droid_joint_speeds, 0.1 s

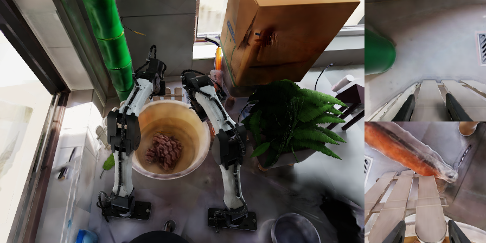R joints 26 124 125 -89 19 84, 402 -85 174, 18 -28 -94, -85 -53 0, 53. L joints -8 124 116 -53 -8 -14, 530 166 159, 49 6 -87, 13 -99 0, 38. Camera -149 -14 961, 54 4 -84, 9 -100 1

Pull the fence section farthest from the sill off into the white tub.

[0.00, -0.01, 0.01, -0.02, 0.00, 0.00, 0.44, 0.00, 0.00, 0.00, 0.00, 0.00, 0.00, 0.73]
